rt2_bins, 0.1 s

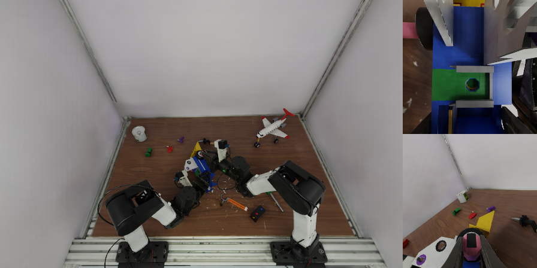R 373 48 151, 66 75 -5, 69 -63 -36, 22. L 283 52 76, 84 -47 -28, 11 -36 93, 72. Camera -110 37 879, 64 3 -77, 1 -100 -4

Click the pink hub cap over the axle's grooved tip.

0 129 128 129 128 128 128 224 128 128 128 128 128 128 84
